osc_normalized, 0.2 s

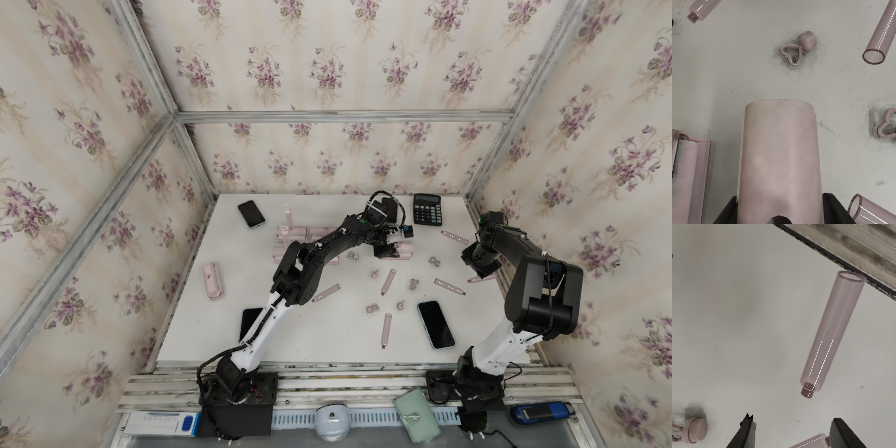R 329 -423 74, 16 -19 -97, -87 -50 -5, 44. L 411 -173 71, 7 -70 -71, -99 2 -11, 46. Camera -133 56 875, 63 -2 -77, -2 -100 1

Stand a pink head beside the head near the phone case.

[-0.013, -0.047, -0.030, 0.006, 0.023, -0.125, 0.08, -0.002, -0.002, -0.001, 0.000, 0.000, 0.000, 0.13]
